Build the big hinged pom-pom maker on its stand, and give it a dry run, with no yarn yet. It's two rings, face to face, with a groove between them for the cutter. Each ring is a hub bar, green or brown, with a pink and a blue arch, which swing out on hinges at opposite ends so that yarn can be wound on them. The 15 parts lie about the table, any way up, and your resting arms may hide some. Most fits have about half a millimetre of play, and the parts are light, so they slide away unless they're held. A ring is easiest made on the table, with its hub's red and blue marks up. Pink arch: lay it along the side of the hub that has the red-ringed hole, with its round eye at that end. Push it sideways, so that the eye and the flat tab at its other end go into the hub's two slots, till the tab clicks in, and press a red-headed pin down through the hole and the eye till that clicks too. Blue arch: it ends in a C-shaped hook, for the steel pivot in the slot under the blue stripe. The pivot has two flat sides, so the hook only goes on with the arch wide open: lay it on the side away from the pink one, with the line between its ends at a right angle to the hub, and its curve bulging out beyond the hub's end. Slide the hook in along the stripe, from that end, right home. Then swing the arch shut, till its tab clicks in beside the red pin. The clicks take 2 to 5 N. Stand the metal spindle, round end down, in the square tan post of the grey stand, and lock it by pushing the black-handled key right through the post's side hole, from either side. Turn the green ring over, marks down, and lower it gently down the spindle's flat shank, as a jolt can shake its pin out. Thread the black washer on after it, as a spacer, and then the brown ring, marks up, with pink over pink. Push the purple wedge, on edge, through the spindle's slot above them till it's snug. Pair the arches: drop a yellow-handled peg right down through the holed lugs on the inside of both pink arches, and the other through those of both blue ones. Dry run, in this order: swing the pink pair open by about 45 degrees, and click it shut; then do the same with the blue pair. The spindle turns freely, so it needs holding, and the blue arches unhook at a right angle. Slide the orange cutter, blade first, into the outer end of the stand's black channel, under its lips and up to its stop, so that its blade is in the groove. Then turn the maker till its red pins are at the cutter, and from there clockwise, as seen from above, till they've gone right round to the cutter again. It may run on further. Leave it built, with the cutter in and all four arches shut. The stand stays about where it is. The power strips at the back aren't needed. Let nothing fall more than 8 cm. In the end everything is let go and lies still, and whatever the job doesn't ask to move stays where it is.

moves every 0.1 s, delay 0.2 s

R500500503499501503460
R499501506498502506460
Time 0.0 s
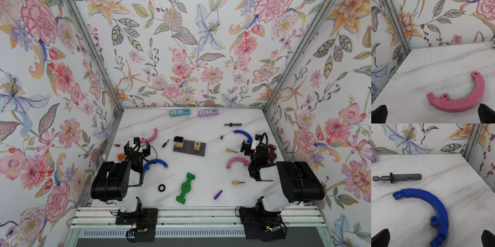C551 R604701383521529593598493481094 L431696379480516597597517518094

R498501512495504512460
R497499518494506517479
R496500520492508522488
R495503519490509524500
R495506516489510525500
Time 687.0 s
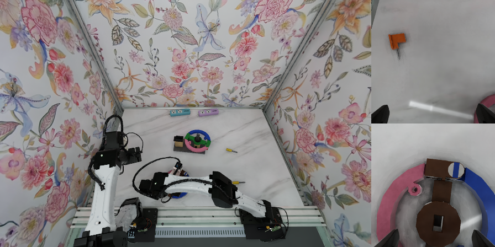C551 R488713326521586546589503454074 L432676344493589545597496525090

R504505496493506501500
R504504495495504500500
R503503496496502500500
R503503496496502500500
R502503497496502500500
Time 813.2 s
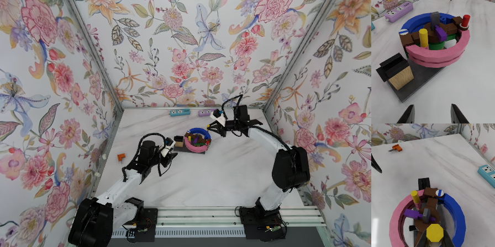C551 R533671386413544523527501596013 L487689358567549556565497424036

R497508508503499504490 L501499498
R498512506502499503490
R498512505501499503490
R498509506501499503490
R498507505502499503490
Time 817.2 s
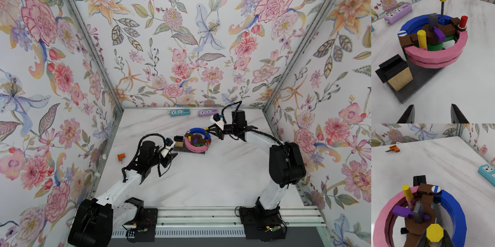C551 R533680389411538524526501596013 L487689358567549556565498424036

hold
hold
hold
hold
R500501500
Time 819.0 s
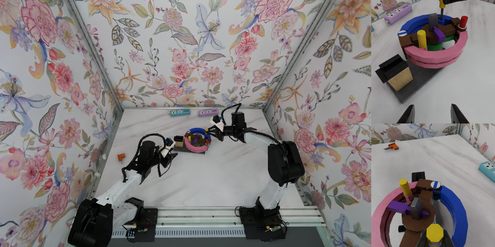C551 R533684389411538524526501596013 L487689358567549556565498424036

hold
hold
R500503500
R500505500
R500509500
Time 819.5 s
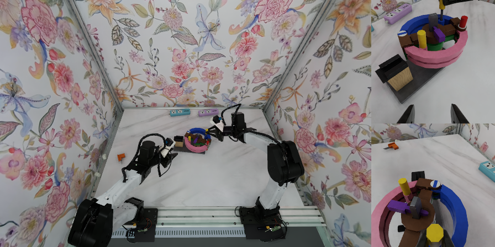C551 R533685389411538524526501596013 L487689358567549556565498424036

R500510500
R500507501
R499506501
R499506501
R500506501
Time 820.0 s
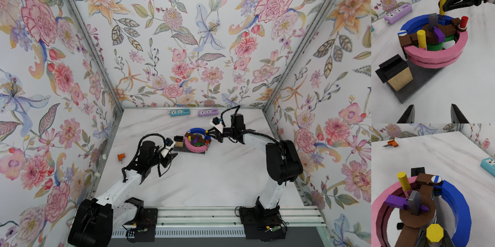C551 R533688389411538524526501596013 L487689358567549556565498424036

R499507501
R499508500
R499507499
R499507498
R499505498
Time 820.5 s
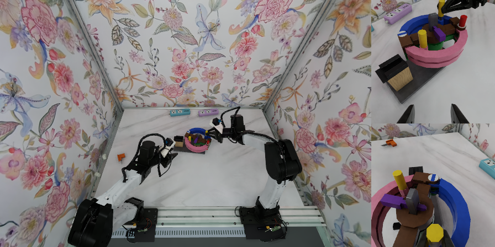C551 R533689390411537525527499596013 L487689358567549556565498424036

R499502499
hold
hold
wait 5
R500501500500500499539
R500501500500500499539
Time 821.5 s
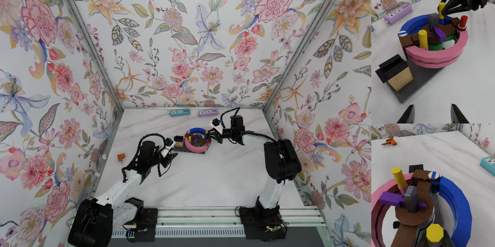C551 R533691390411538524526500596013 L487689358567549556565498424036

R500501500500500499529
hold
hold
hold
hold
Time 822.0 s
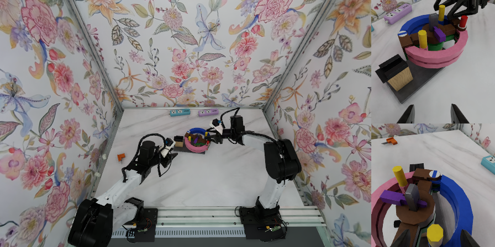C551 R533691389411538524526500597051 L487689358567549556565498424036

hold
hold
R500499502
R500499502
R500499502
R500499502
R500498502
R500498502
R500498502
R500498502
R500498502
R500498501
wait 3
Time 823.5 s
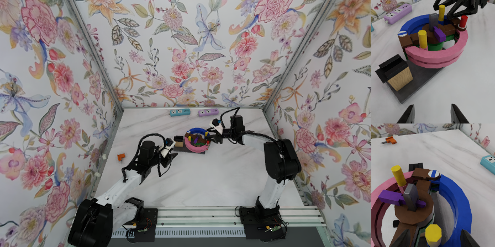C551 R533691390411539524527500596051 L487689358567549556565498424036

R503493499
R505487498
R509473497
R513459495
R515450492502499499500
R513448488502497498500
R503464483500494492500
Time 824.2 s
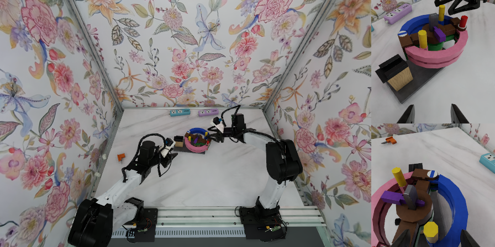C551 R535687390412541525528502596051 L487689358567549556565498424036

R495483478498491487500
R490499476496490481460
R486508474495489478460
R486515475494489475467
R489521476493490474487
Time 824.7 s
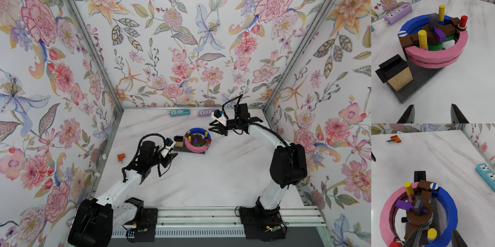C551 R535673388416550521520494598023 L487689358567549556565498424036

R492522476493491473500
R493521476493491473500
R493518476494491472500
R494517477494491472500
R495517476494491472500
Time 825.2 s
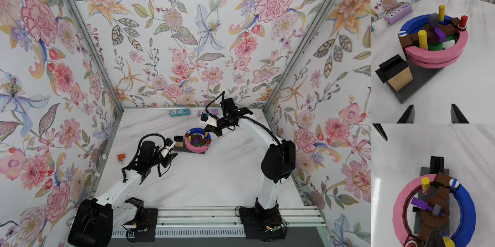C551 R527676383432573509505492600000 L487689358567549556565498424036

R496517476494491472500
R499519477493492474500
R501520479493493475500
R506523482494495481500
R510523485495497487500
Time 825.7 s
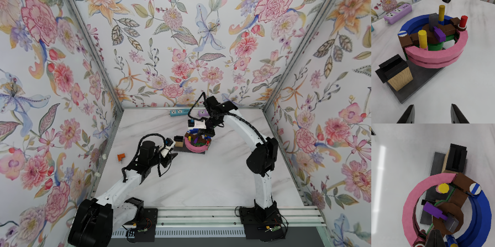C551 R520679378455589501490494599000 L487689358567549556565498424036

R511520488495499492500
R508517491496499494500
R505510494498500497500
R504510495
R504512494
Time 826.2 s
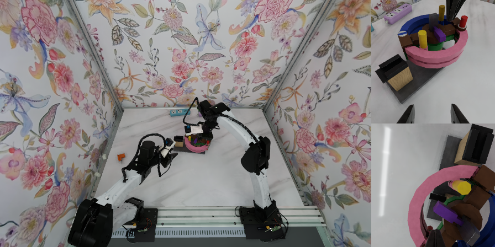C551 R520685375467594496487499599000 L487689358567549556565498424036

R503509495
R502504495
R502499496
R502496495
R502495494
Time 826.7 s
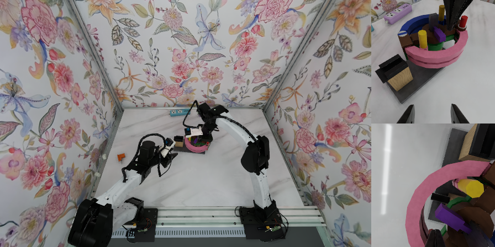C551 R521690375469595495487501599000 L487689358567549556565498424036

R503496494
R503496494
R503496494
R503496493
R503496493
R503496493
R503496493
R503496493
R503496493
R503496493
R503496493
R503495494
R502493496
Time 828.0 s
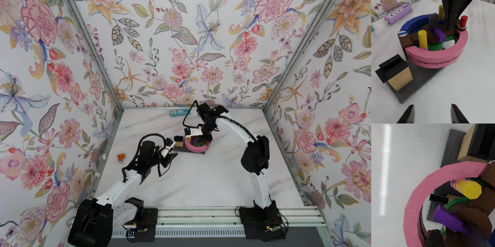C551 R521691375469595495487501599000 L487689358567549556565498424036

R501493496
R501493496
R501493496
R501493496
R501493496
R501493496
R501494497
R501497497
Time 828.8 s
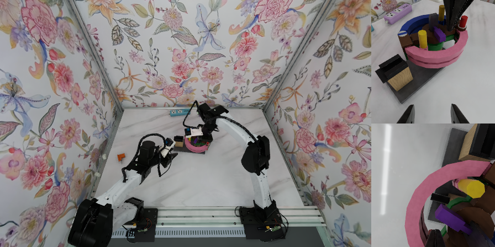C551 R521691375469595495487501599000 L487689358567549556565498424036

R501501497
R501502498
R501502498
hold
hold
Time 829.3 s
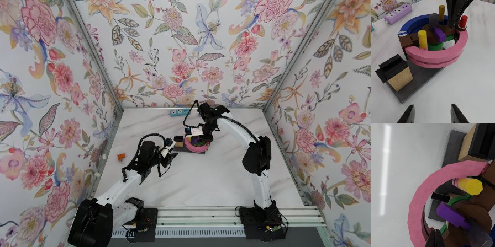C551 R521689374468595496487500599000 L487689358567549556565498424036

R500504498
R500507498
R499511499
R498512501
R497513502
R497512504
R497507504
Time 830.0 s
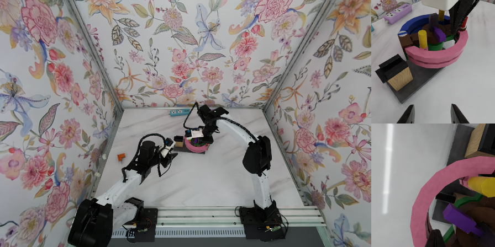C551 R522693373470595494486502599000 L487689358567549556565498424036

R496506505
R497505505
R497507504
R497505503
R497505503
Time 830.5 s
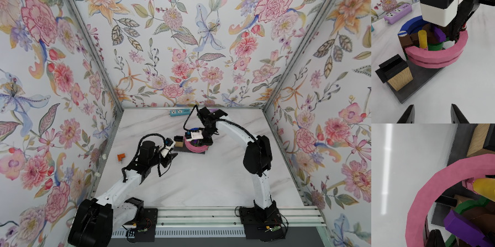C551 R522697373470595494486502599000 L487689358567549556565498424036

R497506503
R498505503
R498503503
R498500503
R498500503
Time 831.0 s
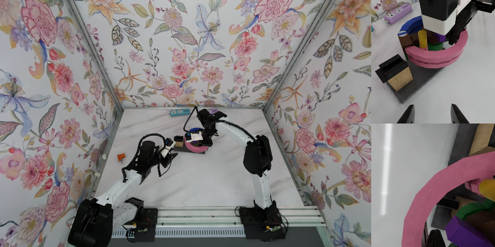C551 R522699373469595494486502599000 L487689358567549556565498424036

R498500502
R498500502
R498500502
R498500502
R498500502
R499500502
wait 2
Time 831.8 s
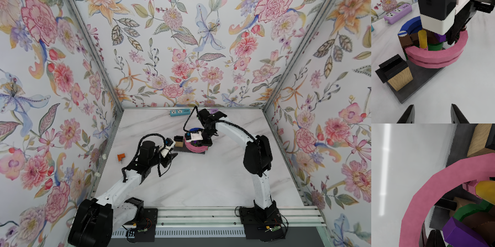C551 R522699374469595495486501599000 L487689358567549556565498424036

hold
R499500501500501500514
R499500501500501500509
R499500501500501500511
hold
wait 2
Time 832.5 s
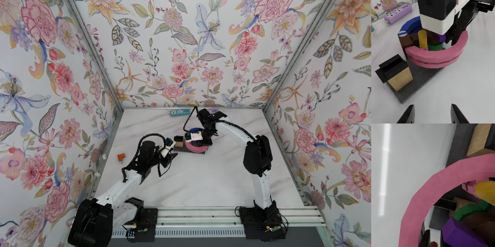C551 R521699374469595495486501599012 L487689358567549556565498424036

hold
hold
hold
hold
hold
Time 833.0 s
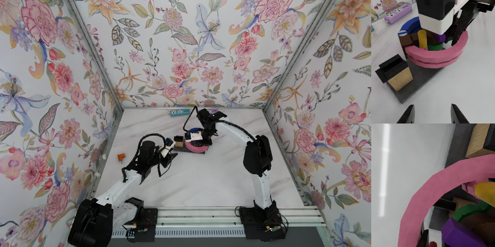C551 R521699374469595495487501599013 L487689358567549556565498424036

hold
hold
R500500501500500500506
R500500501500500500506
hold
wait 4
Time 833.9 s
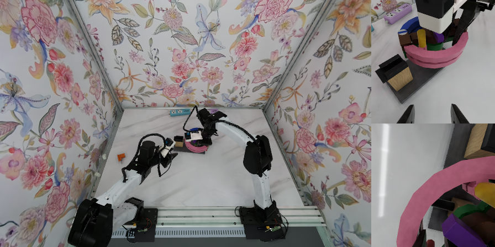C551 R521698374468595496487500599019 L487689358567549556565498424036

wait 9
R500501499500500500505
R500501499500500500505
hold
hold
hold
hold
hold
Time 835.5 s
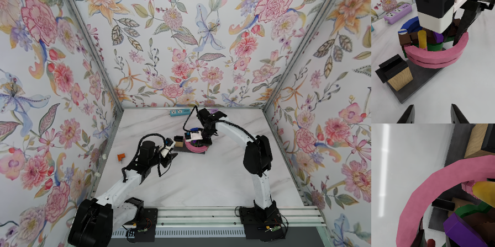C551 R521698374468595496487500599022 L487689358567549556565498424036

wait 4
R501502499
R501502499
hold
hold
hold
R501501500499500499506
R501501500499500499506
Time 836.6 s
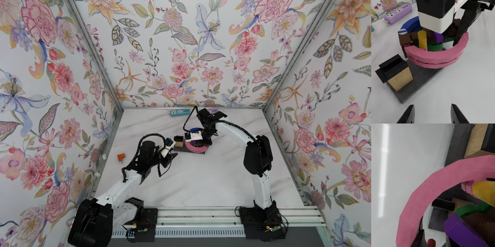C551 R521698374468595496487500599022 L487689358567549556565498424036

hold
R500501502
R500501502
R499501502
R499501502
